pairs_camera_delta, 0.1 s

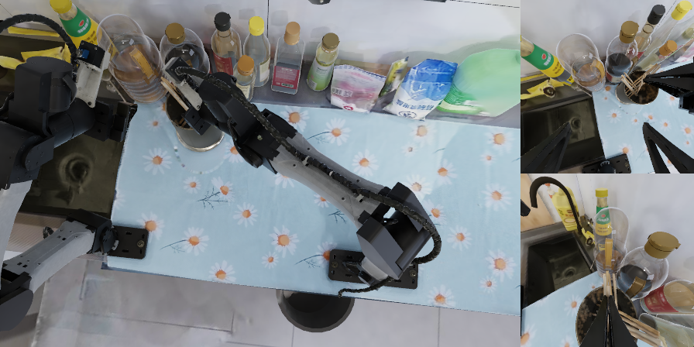R -151 -161 848, -69 -44 58, 62 -77 15, 3. L -270 -130 776, 23 -40 89, 93 36 -8, 93. Camera 1021, 0 -20 -98

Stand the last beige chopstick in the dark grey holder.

R: position x=-1 y=-1 z=+1 rotation rx=+0.5 ry=-0.9 rz=+0.2 grip=+15 | L: position x=+0 y=+0 z=+0 grip=+1
